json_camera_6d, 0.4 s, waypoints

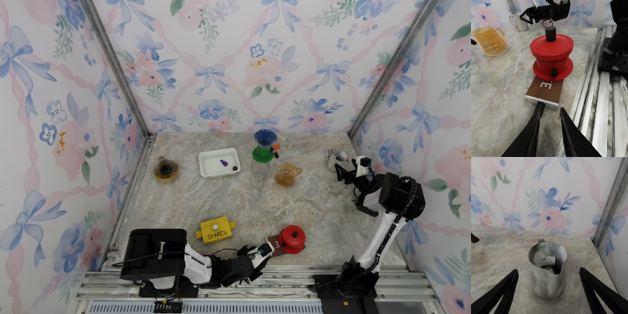R 521 33 1013, -30 -71 63, 95 -23 20, 92. L 108 352 778, 76 -8 64, 49 72 -49, 29. Camera 879, 1 -63 -78
{"right": {"position": [0.521, 0.033, 1.013], "rotation": [-0.004, -0.661, -0.751, 0.952, -0.231, 0.198], "gripper": 0.092}, "left": {"position": [0.108, 0.352, 0.778], "rotation": [0.423, -0.686, -0.592, 0.488, 0.723, -0.488], "gripper": 0.029}}

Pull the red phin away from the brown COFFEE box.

{"right": {"position": [0.522, 0.034, 1.016], "rotation": [-0.005, -0.666, -0.746, 0.953, -0.229, 0.198], "gripper": 0.092}, "left": {"position": [0.125, 0.338, 0.762], "rotation": [0.238, -0.713, -0.660, 0.544, 0.661, -0.517], "gripper": 0.030}}
